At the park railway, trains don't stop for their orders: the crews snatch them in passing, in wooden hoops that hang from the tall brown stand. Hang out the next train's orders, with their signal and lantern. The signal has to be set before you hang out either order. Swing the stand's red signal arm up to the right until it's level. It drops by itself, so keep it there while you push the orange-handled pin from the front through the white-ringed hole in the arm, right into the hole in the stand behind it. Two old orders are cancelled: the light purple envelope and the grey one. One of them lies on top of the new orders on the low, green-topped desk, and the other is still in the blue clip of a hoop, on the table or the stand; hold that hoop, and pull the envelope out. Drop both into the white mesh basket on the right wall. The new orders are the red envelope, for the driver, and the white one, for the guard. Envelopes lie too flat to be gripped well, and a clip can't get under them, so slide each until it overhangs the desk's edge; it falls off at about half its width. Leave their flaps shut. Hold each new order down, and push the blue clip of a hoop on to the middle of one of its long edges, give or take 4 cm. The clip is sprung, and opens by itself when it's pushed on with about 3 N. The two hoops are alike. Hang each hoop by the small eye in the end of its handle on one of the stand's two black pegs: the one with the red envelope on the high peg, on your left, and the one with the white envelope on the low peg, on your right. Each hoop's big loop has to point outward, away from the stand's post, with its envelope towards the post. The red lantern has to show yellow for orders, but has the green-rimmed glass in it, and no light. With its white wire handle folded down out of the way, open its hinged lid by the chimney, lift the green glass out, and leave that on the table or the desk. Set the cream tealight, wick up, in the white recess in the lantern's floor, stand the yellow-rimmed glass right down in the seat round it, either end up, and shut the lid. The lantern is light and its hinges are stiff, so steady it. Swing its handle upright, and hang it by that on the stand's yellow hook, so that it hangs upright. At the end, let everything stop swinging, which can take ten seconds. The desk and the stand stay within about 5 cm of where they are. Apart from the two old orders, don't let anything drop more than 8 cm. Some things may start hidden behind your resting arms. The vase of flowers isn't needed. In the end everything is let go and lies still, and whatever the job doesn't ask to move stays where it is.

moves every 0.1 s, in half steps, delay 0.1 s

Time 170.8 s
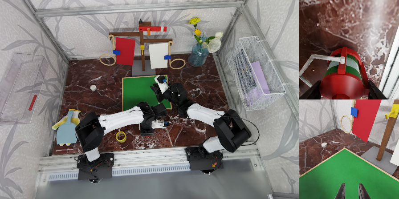C563 R495697371427522564567505574021 L491725316496600500510500400066

L487420489502464496490
L479436486502452496490
L479444486502446498490
L481448491502442496490
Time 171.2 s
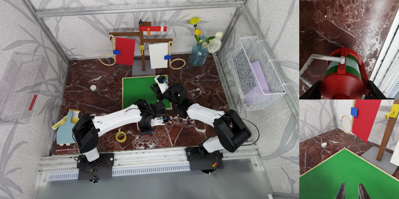C563 R495697371427522564567505574021 L489717315496600499526500403066

L482448493504442494490
L482448497504442494490
L482450499504442494490
L480454505504440494490
